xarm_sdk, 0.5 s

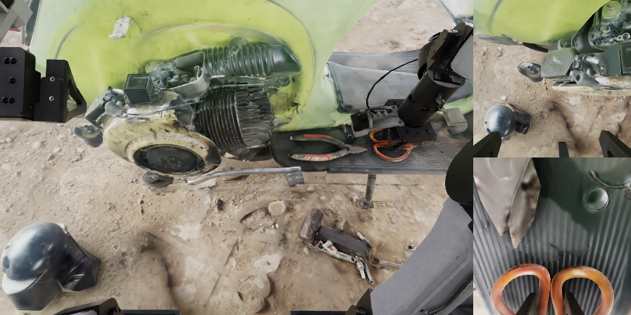R 377 -357 286, -1 -5 -100, 100 -1 -1, 26. L 272 255 516, 49 1 -87, 1 -100 -1, 92. Camera 47 2 755, 52 0 -86, 1 -100 1
right.set_servo_cartesian([377.4, -357.5, 285.6, -179.4, 2.9, 89.6])
right.set_gripper_position(242)
left.set_servo_cartesian([271.7, 255.5, 515.5, -179.2, -29.2, -0.1])
left.set_gripper_position(850)

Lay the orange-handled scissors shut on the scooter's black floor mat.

right.set_servo_cartesian([377.6, -356.2, 285.5, -179.6, 2.4, 90.1])
right.set_gripper_position(353)
left.set_servo_cartesian([271.6, 255.3, 515.7, -179.2, -29.2, -0.1])
